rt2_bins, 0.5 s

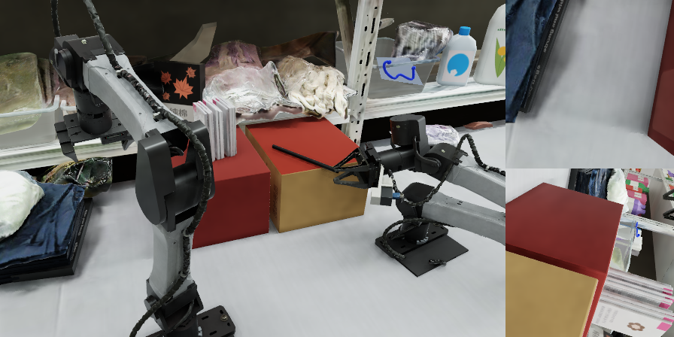R 111 -136 190, 33 93 -19, -16 25 95, 41. L 272 359 305, 47 0 -88, 2 -100 0, 93. Camera -494 426 687, 75 -41 -52, -48 -88 0

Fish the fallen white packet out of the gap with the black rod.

0 139 126 128 128 127 108 144 128 128 128 128 128 128 0
